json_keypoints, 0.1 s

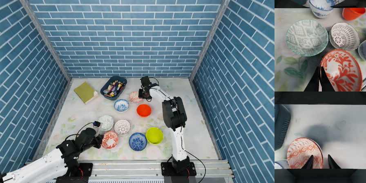R 498 -111 65, 43 19 -88, -1 -98 -22, 39. L 175 162 63, 57 -37 -74, -35 -92 19, 6. Camera -127 -58 883, 64 -1 -77, -1 -100 0
{"right": {"points": [445.7, -133.5, 170.6, 497.9, -81.8, 71.2, 497.1, -139.7, 58.3]}, "left": {"points": [107.3, 205.7, 151.8, 170.6, 149.9, 65.6, 179.7, 173.8, 60.7]}}

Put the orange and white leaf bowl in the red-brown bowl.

{"right": {"points": [442.6, -135.0, 182.3, 495.1, -83.0, 83.1, 494.5, -141.2, 70.2]}, "left": {"points": [106.5, 206.0, 164.1, 170.6, 153.9, 76.5, 177.5, 172.4, 72.9]}}
